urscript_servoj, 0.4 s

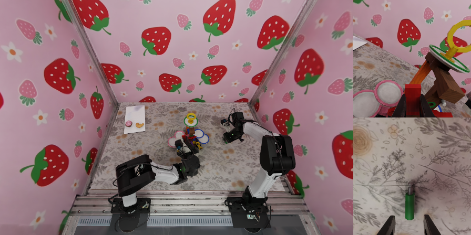R joints 2 104 69 -41 -6 -24, 376 -278 46, 23 11 -97, 43 -90 0, 37. L joints -69 102 45 57 -76 -29, 286 16 200, 99 12 0, 10 -88 47, 17. Camera -118 62 886, 63 0 -78, -1 -100 -1
servoj([0.0397, 1.8178, 1.2096, -0.7231, -0.0986, -0.4131]) # right
rq_move(157) # right
servoj([-1.1965, 1.7843, 0.7866, 0.9901, -1.3223, -0.4984]) # left
rq_move(209) # left

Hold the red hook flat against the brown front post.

servoj([0.0464, 1.8480, 1.1947, -0.6798, -0.0956, -0.4059]) # right
rq_move(159) # right
servoj([-1.1965, 1.7843, 0.7841, 0.9901, -1.3223, -0.4984]) # left
rq_move(255) # left
